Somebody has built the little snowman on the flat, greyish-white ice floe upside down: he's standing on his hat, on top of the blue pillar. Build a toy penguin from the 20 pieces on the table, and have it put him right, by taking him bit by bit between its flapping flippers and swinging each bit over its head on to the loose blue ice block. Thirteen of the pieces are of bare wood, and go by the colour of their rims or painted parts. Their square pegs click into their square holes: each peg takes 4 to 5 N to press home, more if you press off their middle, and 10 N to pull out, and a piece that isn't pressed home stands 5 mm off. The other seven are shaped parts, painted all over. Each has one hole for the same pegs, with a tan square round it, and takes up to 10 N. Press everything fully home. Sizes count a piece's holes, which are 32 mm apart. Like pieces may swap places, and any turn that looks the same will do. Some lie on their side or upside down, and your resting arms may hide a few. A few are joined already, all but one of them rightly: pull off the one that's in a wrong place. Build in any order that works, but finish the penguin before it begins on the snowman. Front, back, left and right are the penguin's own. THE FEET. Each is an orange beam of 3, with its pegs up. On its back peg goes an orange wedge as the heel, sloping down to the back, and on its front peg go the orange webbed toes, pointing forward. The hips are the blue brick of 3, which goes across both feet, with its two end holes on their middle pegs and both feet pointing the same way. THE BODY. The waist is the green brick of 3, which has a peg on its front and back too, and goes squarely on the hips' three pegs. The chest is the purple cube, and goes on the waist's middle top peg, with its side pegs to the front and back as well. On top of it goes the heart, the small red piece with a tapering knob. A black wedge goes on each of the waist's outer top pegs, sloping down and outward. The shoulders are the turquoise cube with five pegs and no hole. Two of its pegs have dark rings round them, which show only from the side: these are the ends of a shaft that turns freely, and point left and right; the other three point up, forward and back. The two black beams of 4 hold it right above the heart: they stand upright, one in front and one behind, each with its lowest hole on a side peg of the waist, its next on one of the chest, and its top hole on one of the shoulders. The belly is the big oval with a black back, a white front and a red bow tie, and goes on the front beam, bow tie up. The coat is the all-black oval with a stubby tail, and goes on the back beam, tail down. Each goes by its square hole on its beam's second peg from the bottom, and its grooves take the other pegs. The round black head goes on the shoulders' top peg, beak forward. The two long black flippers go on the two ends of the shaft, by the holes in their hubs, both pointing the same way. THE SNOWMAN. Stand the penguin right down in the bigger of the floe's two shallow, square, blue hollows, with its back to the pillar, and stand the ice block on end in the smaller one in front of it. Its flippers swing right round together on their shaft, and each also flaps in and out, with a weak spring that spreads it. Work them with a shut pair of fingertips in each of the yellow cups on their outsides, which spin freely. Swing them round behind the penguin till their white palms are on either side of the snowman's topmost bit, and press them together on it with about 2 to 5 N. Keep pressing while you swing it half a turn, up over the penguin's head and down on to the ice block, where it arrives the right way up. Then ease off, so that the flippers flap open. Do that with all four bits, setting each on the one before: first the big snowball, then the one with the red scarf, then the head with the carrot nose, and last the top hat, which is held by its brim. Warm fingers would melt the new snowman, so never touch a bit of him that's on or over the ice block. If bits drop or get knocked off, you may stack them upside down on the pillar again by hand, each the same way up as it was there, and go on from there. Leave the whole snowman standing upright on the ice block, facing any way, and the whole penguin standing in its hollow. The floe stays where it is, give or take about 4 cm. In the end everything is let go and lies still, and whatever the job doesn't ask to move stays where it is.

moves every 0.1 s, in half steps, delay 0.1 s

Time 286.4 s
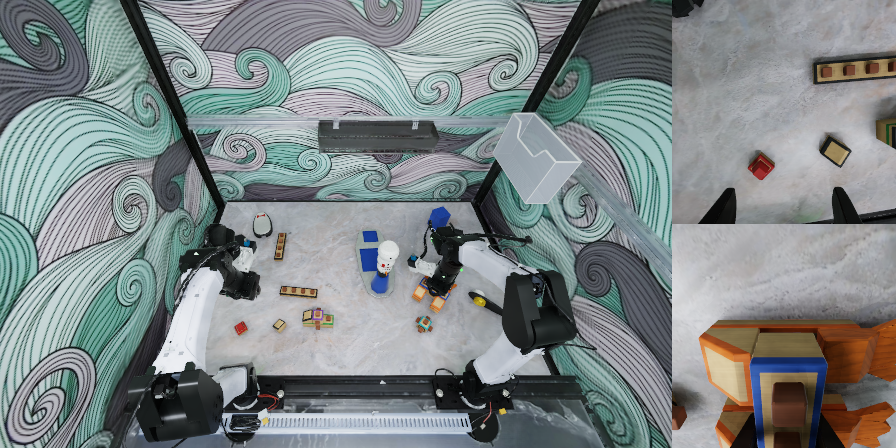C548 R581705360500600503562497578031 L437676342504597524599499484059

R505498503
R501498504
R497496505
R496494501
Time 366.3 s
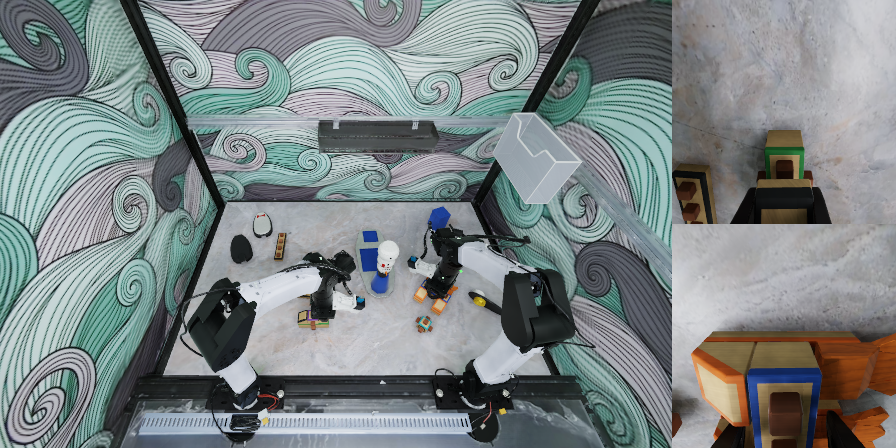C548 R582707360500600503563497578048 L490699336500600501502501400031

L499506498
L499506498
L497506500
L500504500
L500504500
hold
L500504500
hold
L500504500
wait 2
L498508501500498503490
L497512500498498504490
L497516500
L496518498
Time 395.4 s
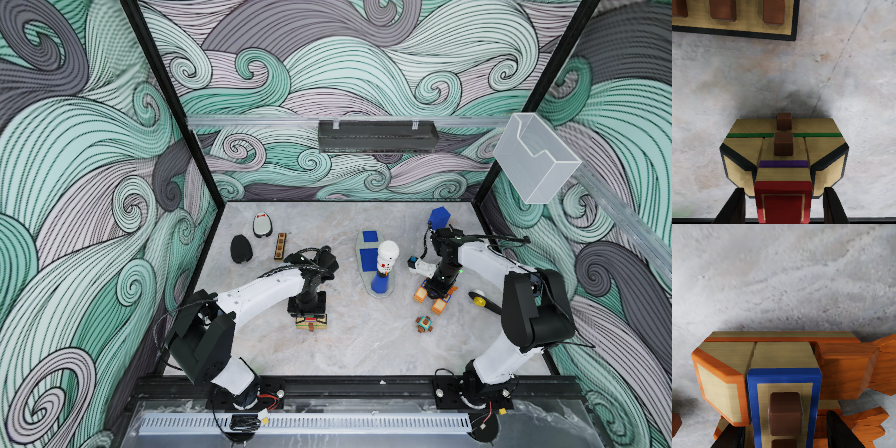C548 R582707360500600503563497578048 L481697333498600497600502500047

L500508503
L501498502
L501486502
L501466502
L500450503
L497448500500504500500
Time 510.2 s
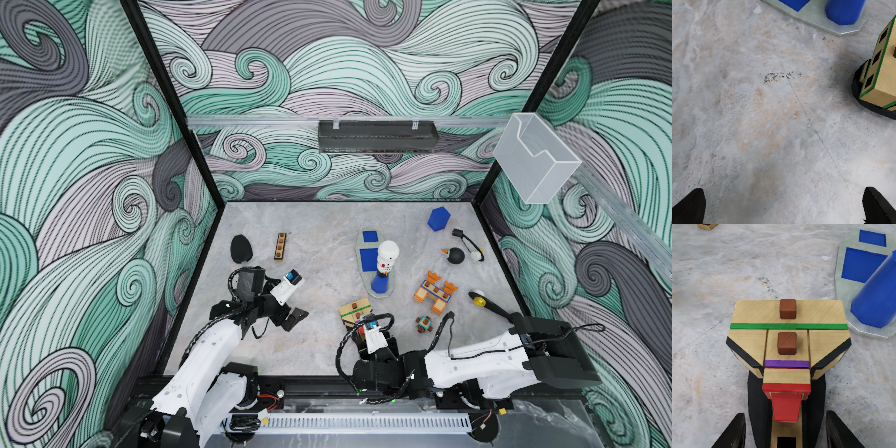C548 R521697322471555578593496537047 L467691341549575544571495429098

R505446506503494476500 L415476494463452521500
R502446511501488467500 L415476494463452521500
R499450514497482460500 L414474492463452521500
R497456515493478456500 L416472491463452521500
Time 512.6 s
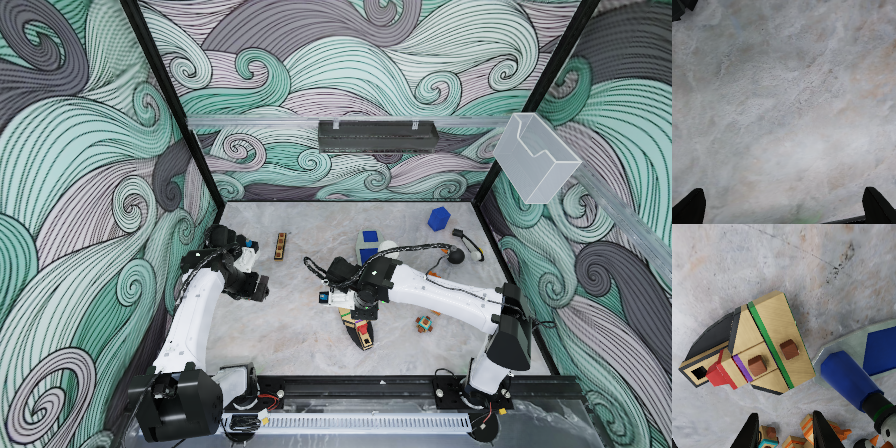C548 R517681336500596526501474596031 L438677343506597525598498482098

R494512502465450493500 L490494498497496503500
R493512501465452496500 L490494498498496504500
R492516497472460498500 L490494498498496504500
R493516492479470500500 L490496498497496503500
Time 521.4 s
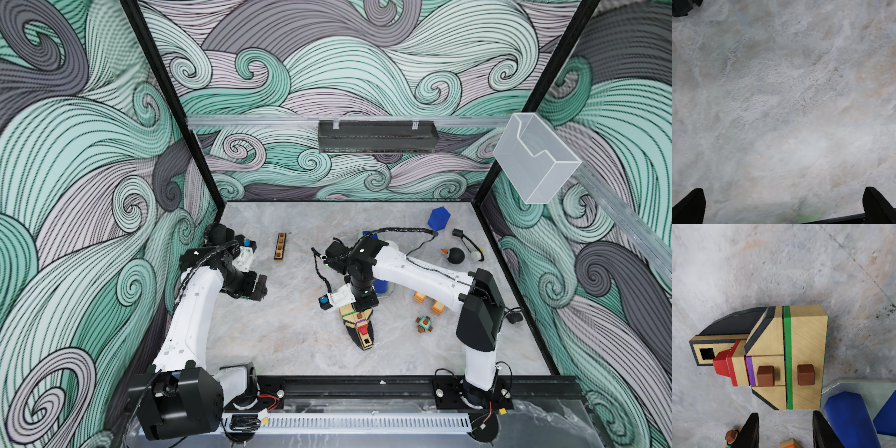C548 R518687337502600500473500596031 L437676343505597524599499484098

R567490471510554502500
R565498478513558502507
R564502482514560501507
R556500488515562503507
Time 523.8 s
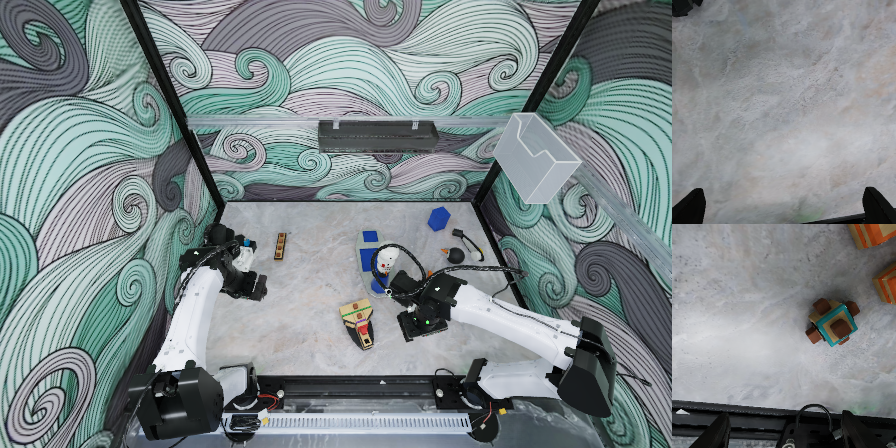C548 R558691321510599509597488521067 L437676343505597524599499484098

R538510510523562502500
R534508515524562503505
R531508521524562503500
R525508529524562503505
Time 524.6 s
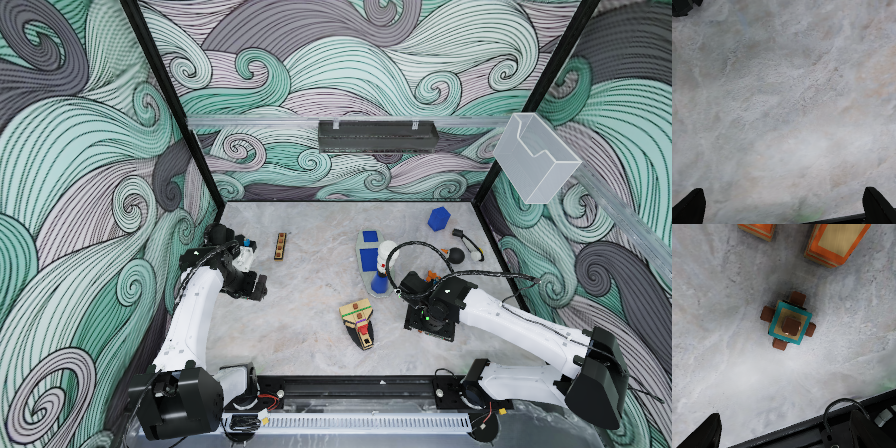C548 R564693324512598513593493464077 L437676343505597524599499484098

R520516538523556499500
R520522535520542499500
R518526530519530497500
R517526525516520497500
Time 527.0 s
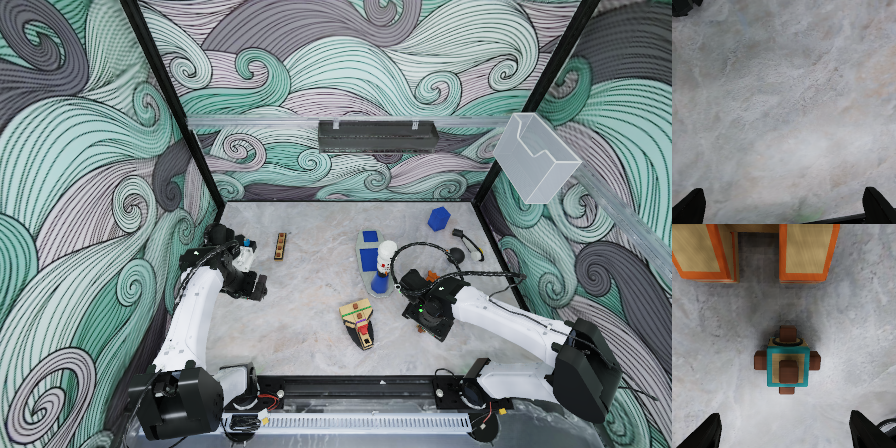C548 R565701330514598515578499437077 L437676343505597524599499484098

R521540519509504492500
R520544520509502492500
R517538522512500492500
R514532522513500494500
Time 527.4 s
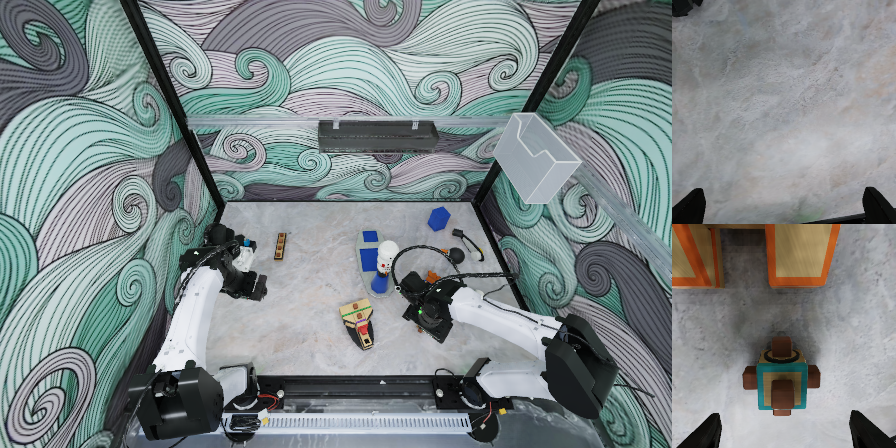C548 R567707330515598514577497436077 L437676343505597524599499484098

R514526522515500495500
R516524521512500495500
R516520518510500494500
R513520518510500494500
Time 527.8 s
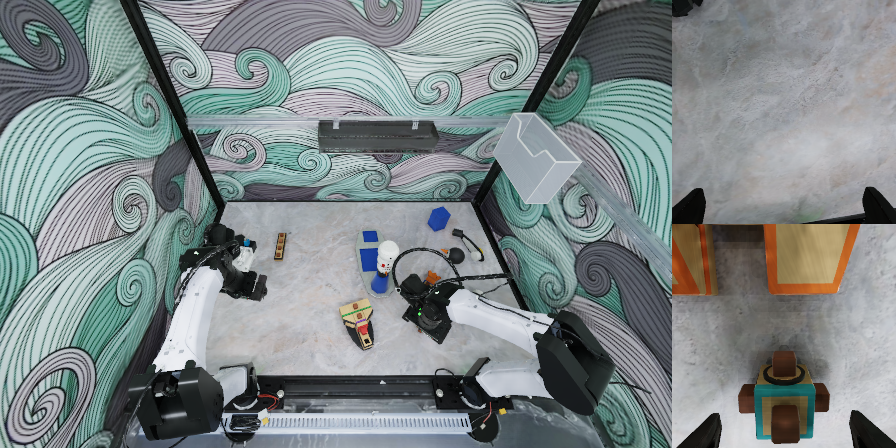C548 R568711331514598515577499436077 L437676343505597524599499484098

R513522515510500494500
R517522514510500494500
R516518513510500494500
R515510514510500494500
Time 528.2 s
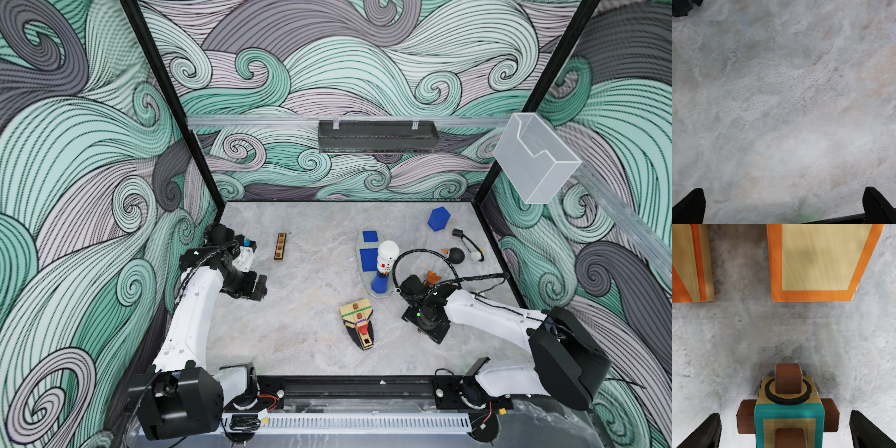C548 R568713332514598515577499436077 L437676343505597524599499484098

R513506512509500492500
R513504509509500492500
R515504508509500492500
R515502508509500492500
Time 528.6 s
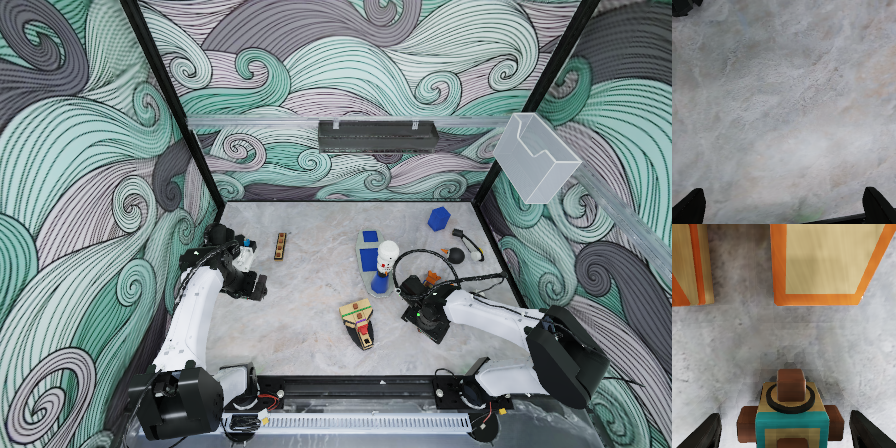C548 R568714332514598516577499436077 L437676343505597524599499484098

R515502508509500492500
R515502508509500492500
R515502508509500492500
R515502508509500492500
R514502507508500493500
R508500506506500495500
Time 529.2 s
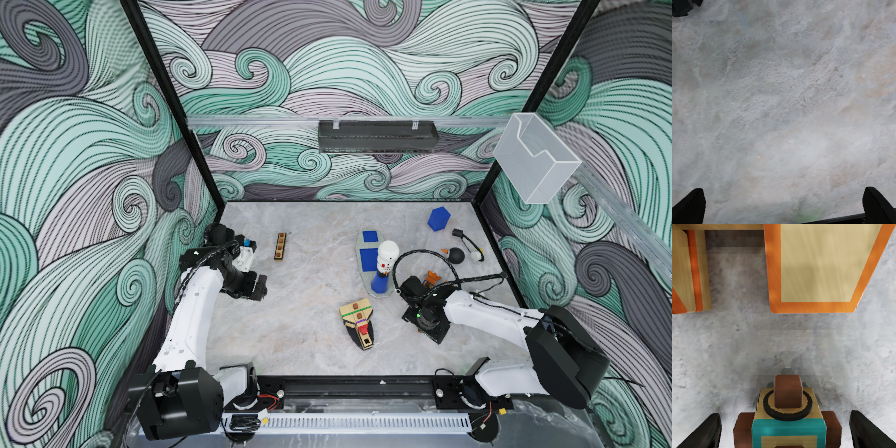C548 R569715333516597517577499436077 L437676343505597524599499484098

R504498505
R501498504
hold
hold
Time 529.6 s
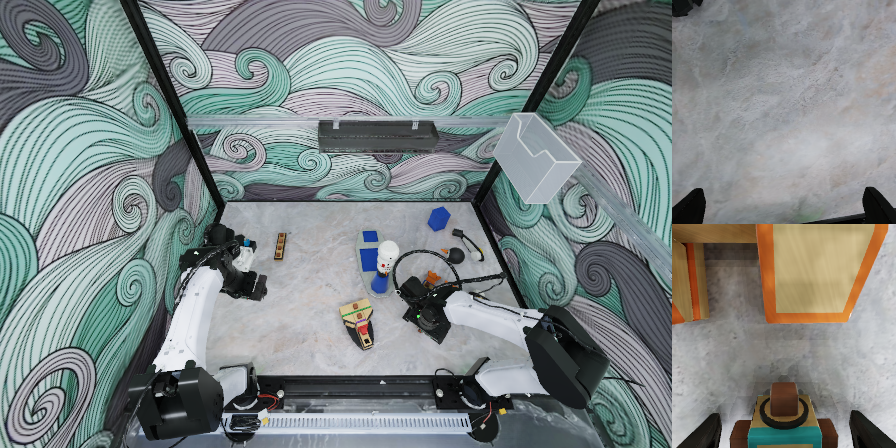C548 R570715333517597519577498436077 L437676343505597524599499484098

hold
R501498502501500502460
R501498502501500502460
R500500500501500502460
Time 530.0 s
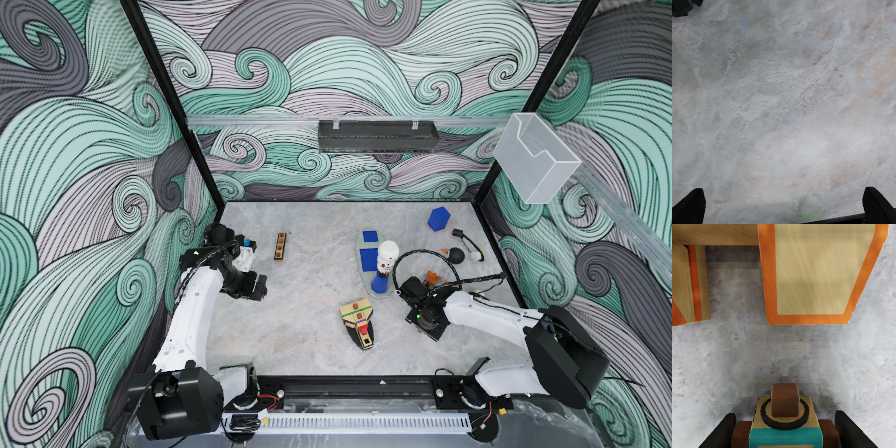C548 R570715333517597519577499436058 L437676343505597524599499484098

R500498500501500502460
R500498500501500502460
R500498500501500502460
R500488500
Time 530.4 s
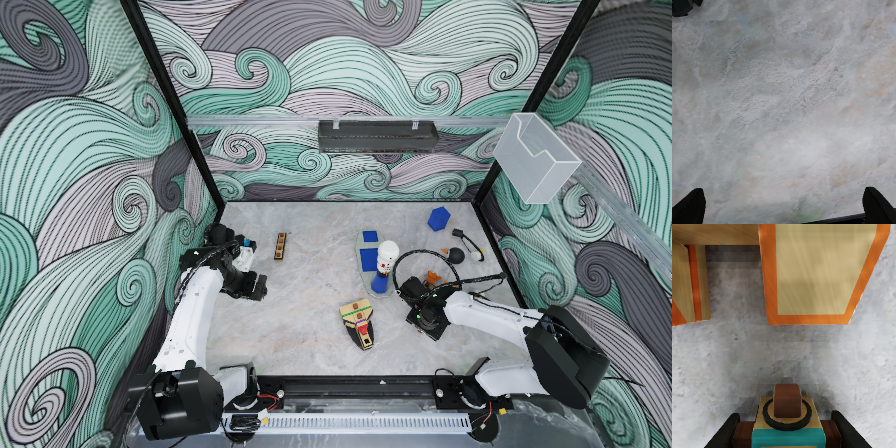C548 R570715333517597519577499436053 L437676343505597524599499484098

R500476500
R500462500
R500448500500496500490
R495446504500490500490
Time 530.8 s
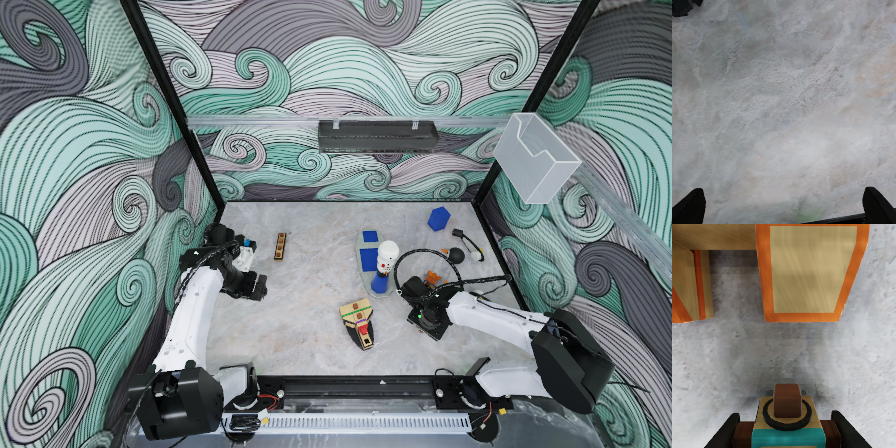C548 R570712333517597520577500436053 L437676343505597524599499484098

R496452501497484500490
R496466498496472498490
R493472498496462498490
R490476501494454500490
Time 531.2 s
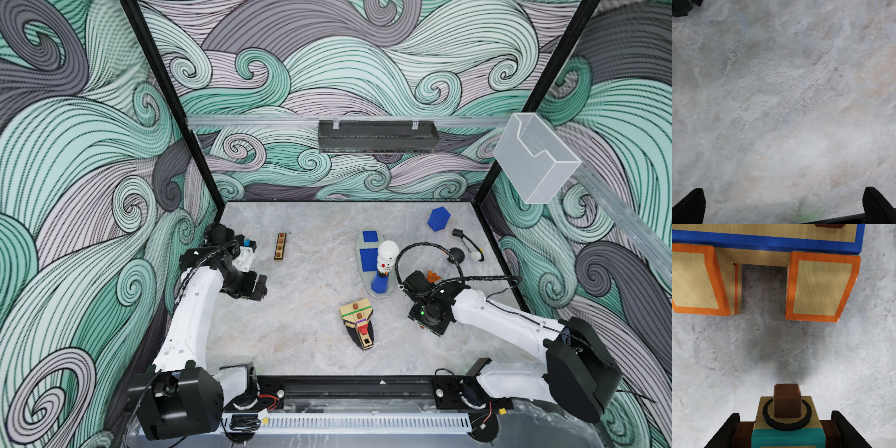C548 R569707334515596522581500441053 L437676343505597524599499484098

R484474503496448501490
R481476506497446503490
R477474504498444504490
R476474505500444506490
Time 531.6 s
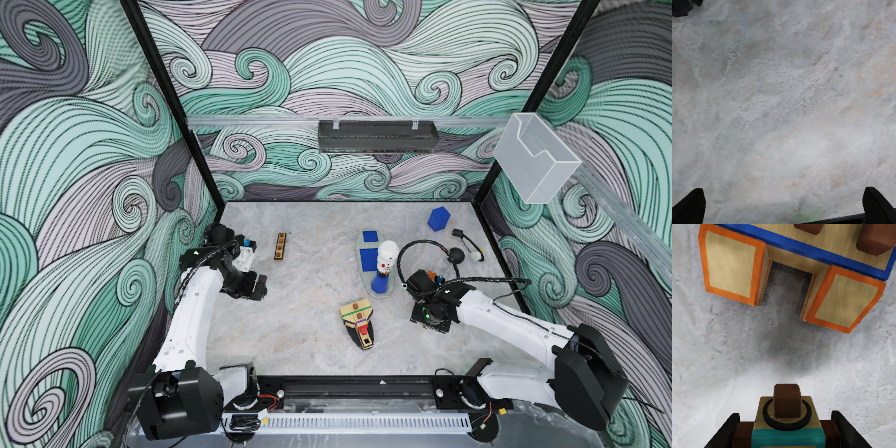C548 R569704334512596524593497464053 L437676343505597524599499484098

R474474507500442506490
R474484507500450506490
R474492507500456506490
R478506506501468507490
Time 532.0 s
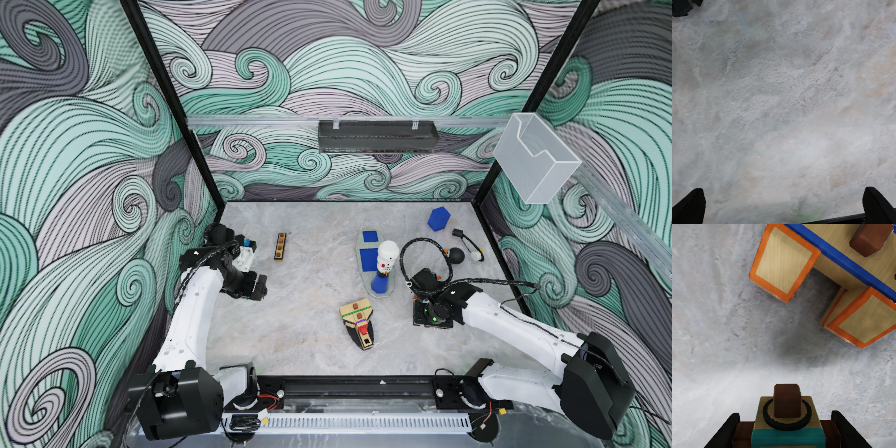C548 R568703334508596525599495489053 L437676343505597524599499484098

R480514507499480508490
R483520504499488508490
R481520503499492508490
R483516502499494508490
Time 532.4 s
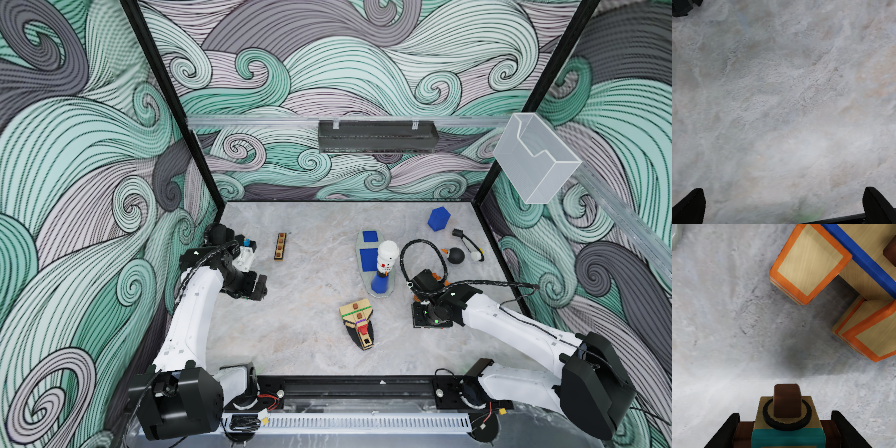C548 R568704335505596526600495498053 L437676343505597524599499484098

R483516502499496508490
R484516503499496508490
R484518503499498508490
R483518502498498507490
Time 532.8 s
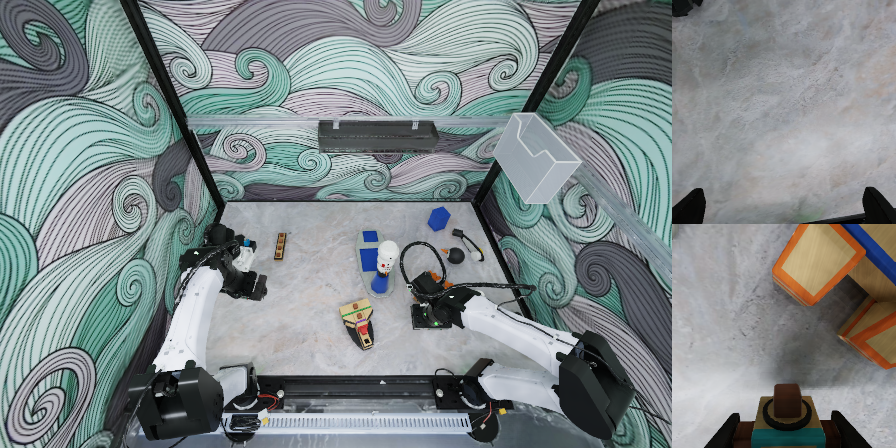C548 R567707335505596527600495500053 L437676343505597524599499484098

R483512502498498507490
R484506503498498507490
R486504502499500508490
R487504500498498507490
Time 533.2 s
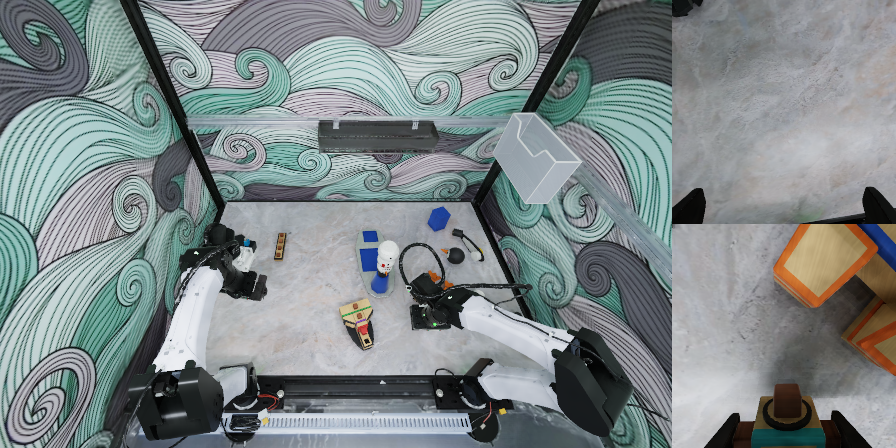C548 R567708335504596527600495500053 L437676343505597524599499484098

R486504499498498507490
R486502499498498507490
R486502499498498507490
R489502499498498507490
R489502499498498507490
R486502499498498507490
R486502499498498507490
R486502499498500507490
R487502500497500508490
R487508500498500507490
R486516499498500507490
R486522499498500507490
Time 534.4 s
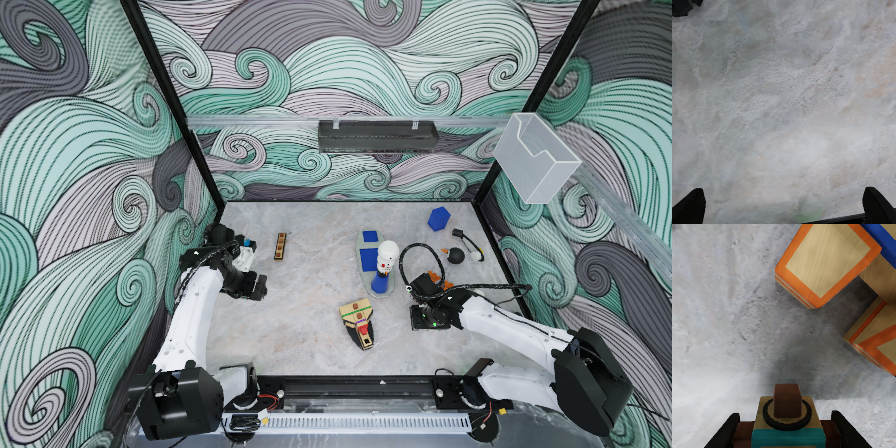C548 R567709335504596527600496500053 L437676343505597524599499484098

R486524499497500505490
R486522502498500507490
R484520503499500508490
R484520503499500508490
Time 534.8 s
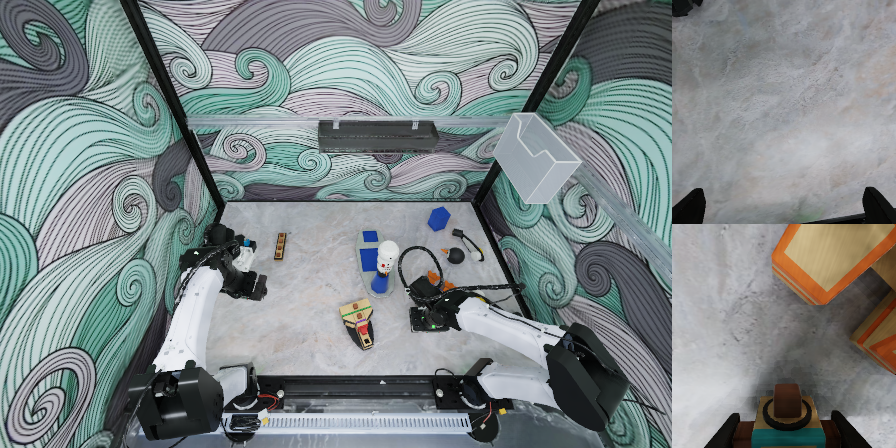C548 R568712335505596526600495500053 L437676343505597524599499484098

R484518503499500508490
R484512503499500508490
R486506502499500508490
R486502502498500507490
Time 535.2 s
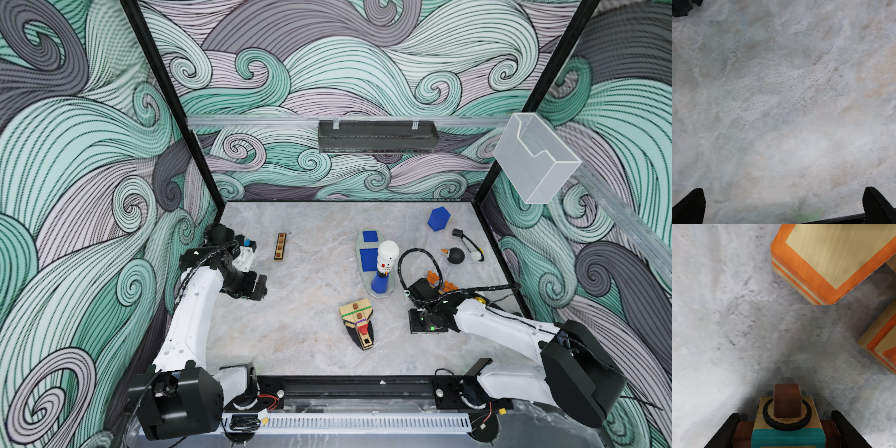C548 R568715335505596526600495500053 L437676343505597524599499484098

R486504502498500507490
R484504500498500507490
R486502502498500507490
R486502502498500507490
R486502502498500507490
R486502502498500507490
R486502502498500507490
R486502502498500507490
R486502502498500507490
R486502502498500507490
R486502502498500507518
R486502502498500507518
R487502503500500506516
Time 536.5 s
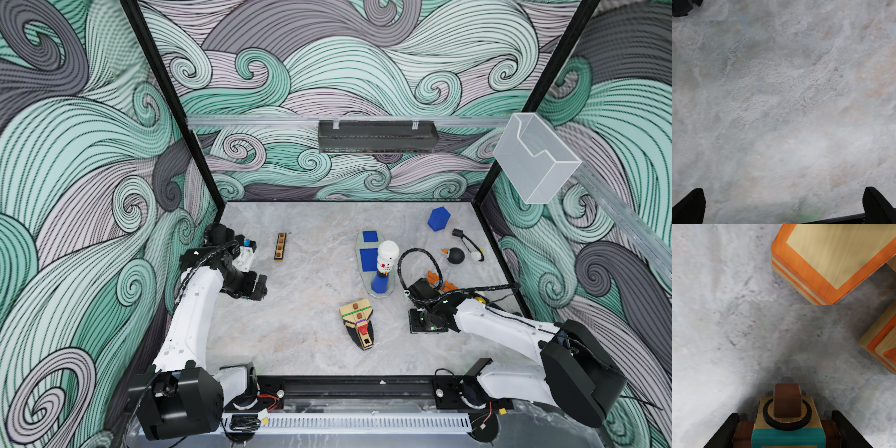C548 R567715335504596526600496500061 L437676343505597524599499484098

R494500500
hold
R502500496
R502490493
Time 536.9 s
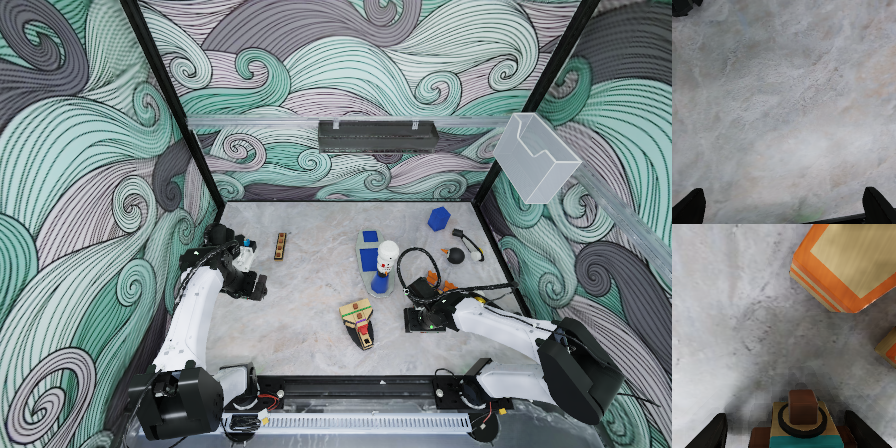C548 R565715336501596526600499500070 L437676343505597524599499484098

R502480490
R504460486
R503440482
R503430485501502502500
R506436479498504501500
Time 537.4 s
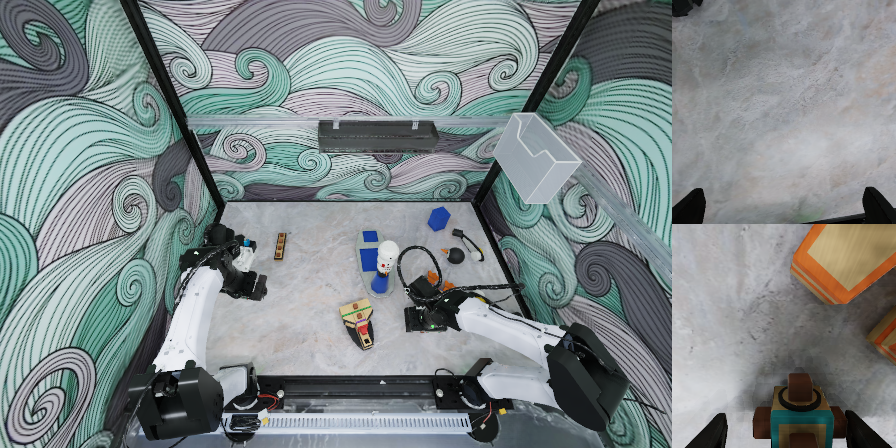C548 R565710335500596527600499501070 L437676343505597524599499484098

R513452478492510499500
R516462476489514499500
R516470481485526505495
R517476486482534510495
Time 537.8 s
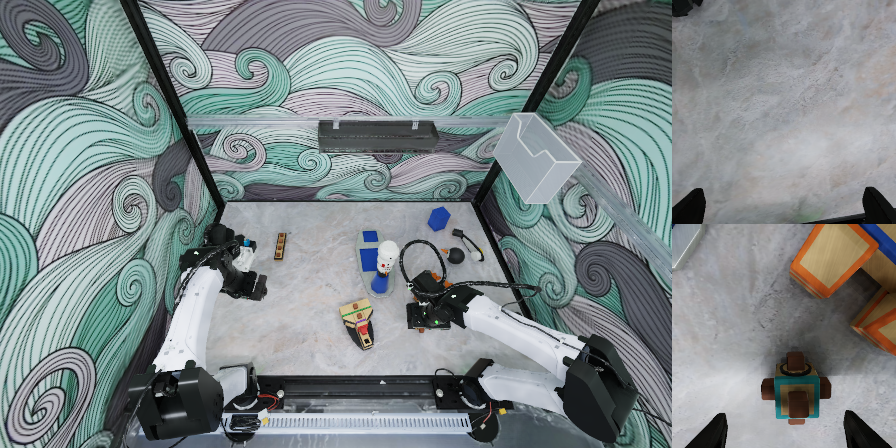C548 R565703333499597525600501497069 L437676343505597524599499484098

R518480490481542514493
R515482490479544516495
R514484488478544517493
R511482488478546517495
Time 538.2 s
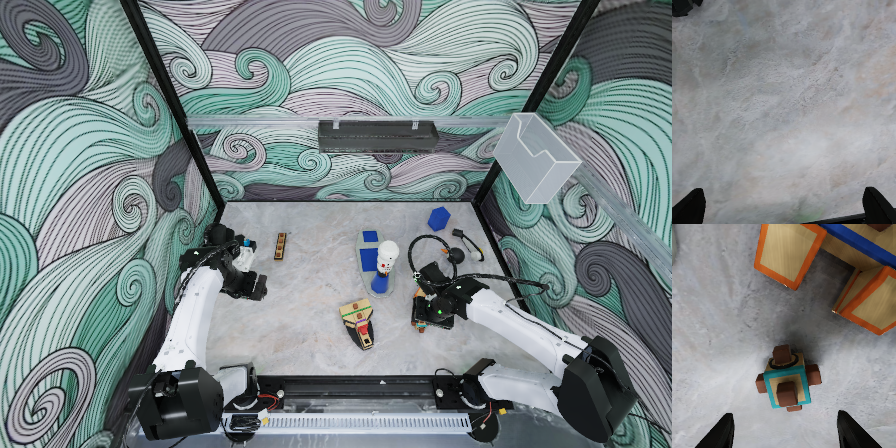C548 R567701334496598517597508476060 L437676343505597524599499484098

R511482488479546518494
R509482489478546517500
R511482488478546517494
R508482488478544517495
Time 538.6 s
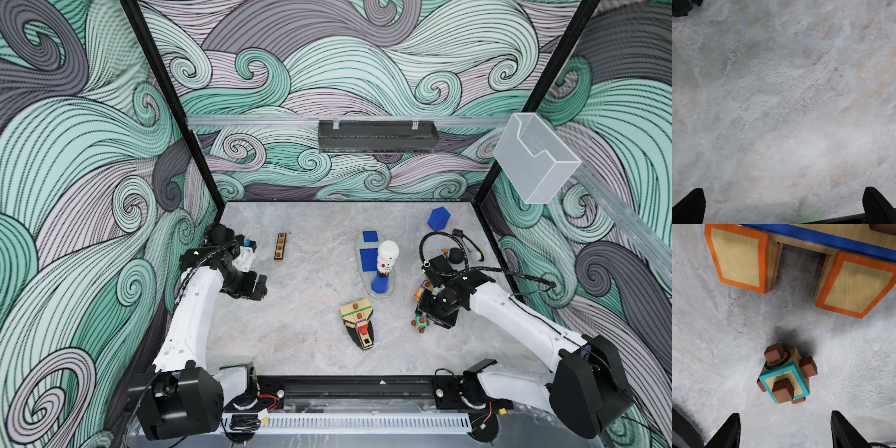C548 R568700334490599510587514453052 L437676343505597524599499484098

R508482488479544518493
R508480488479546518500
R508480488477546520494
R505480488476546518500
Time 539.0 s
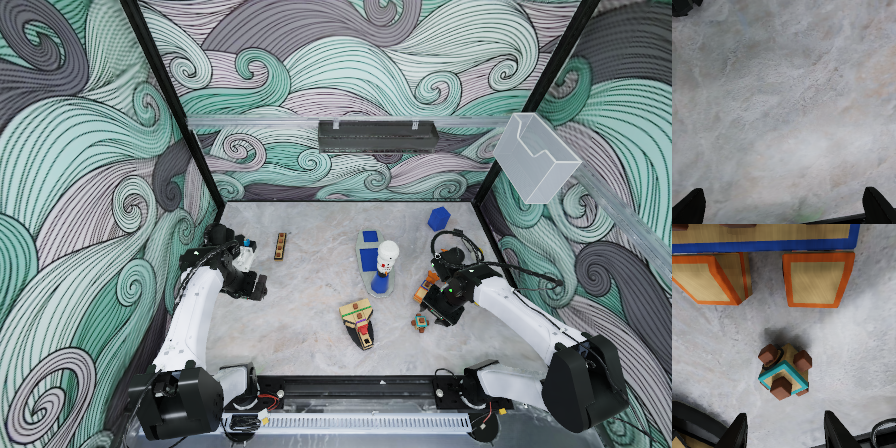C548 R570698335482598505573516433044 L437676343505597524599499484098

R505480488476544518495
R505480488476544518500
R507480486477544520500
R505480485476546521500
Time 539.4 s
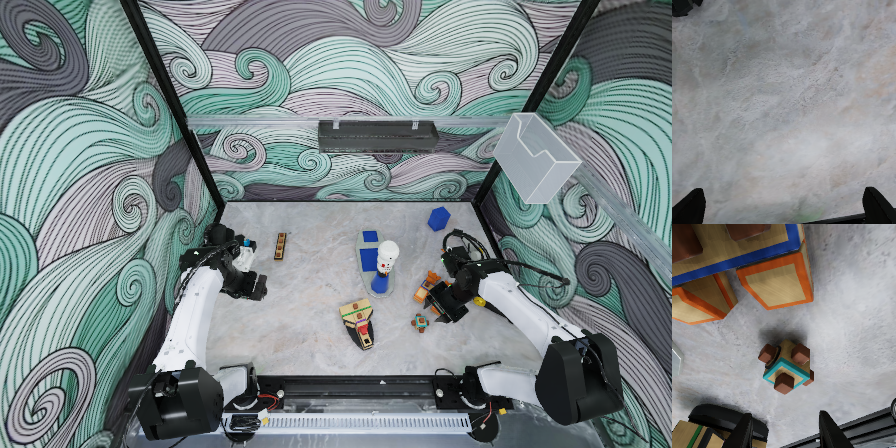C548 R571697335473596501554515417039 L437676343505597524599499484098

R504480486476544521500
R501480486476544521500
R502478487476544521500
R502478487474544522500
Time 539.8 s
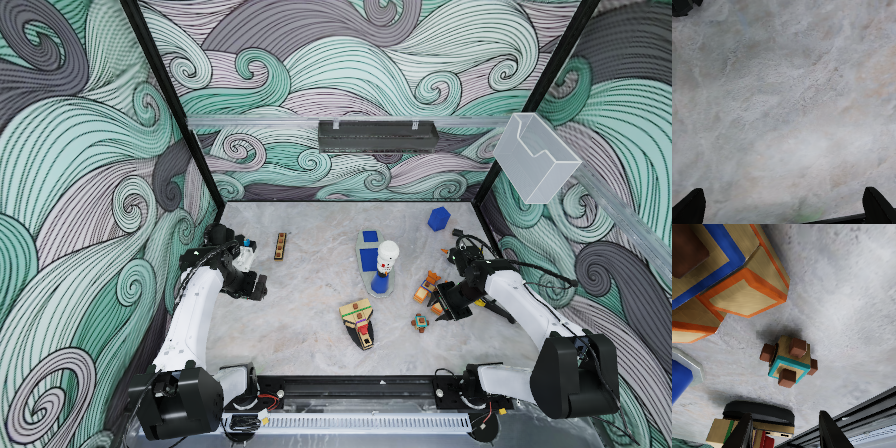C548 R572696336464593500532512406039 L437676343505597524599499484098

R500480487476542521500
R497480487476540521500
R490490485480530517500
R488500484484520512500
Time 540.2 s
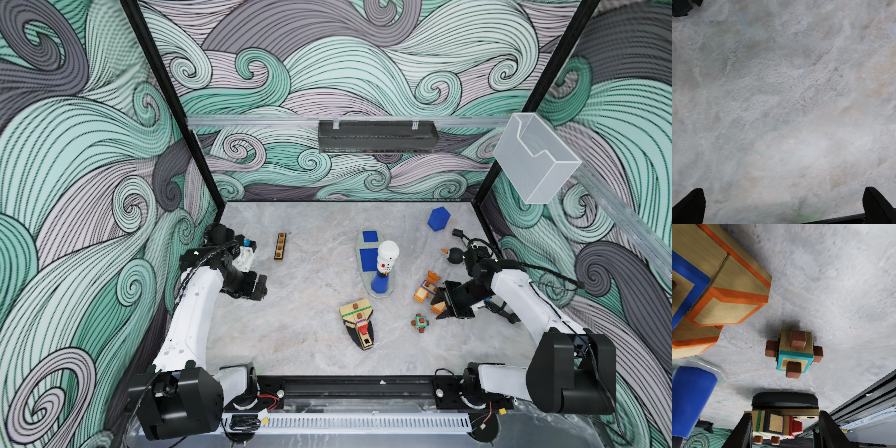C548 R573694337456590501512507401039 L437676343505597524599499484098

R486510481487512509500
R489512481488508505500
R490514482490506504500
R488512486493504504500
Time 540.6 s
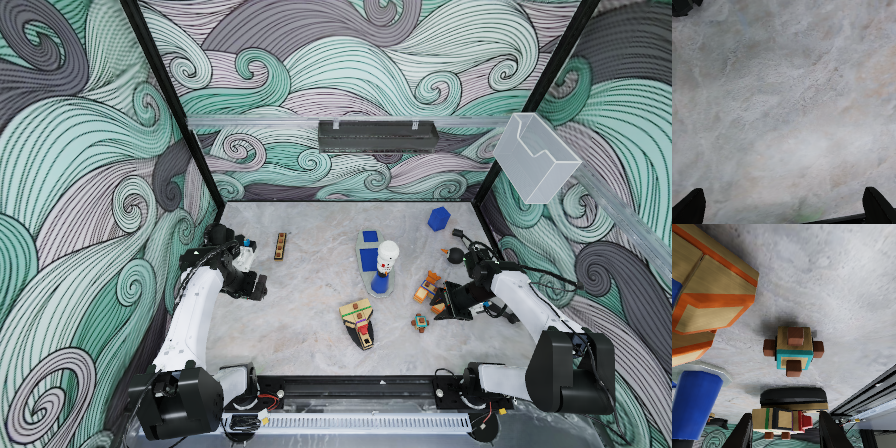C548 R572695336452588501503503400039 L437676343505597524599499484098

R487516485494502502500
R488514484494502502500
R493508485494502502500
R494502487494500502500
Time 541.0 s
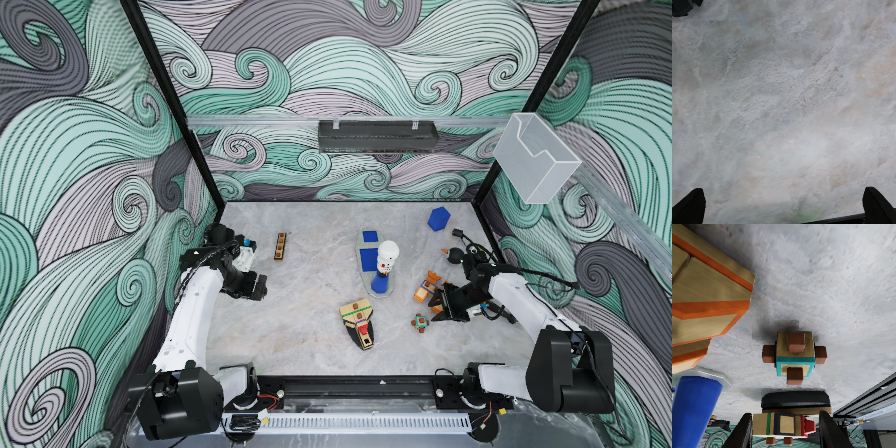C548 R571698336451587501502502400039 L437676343505597524599499484098

R495500485493500501500
R496500483493500501500
R496498483493500501500
R496498483493500501500
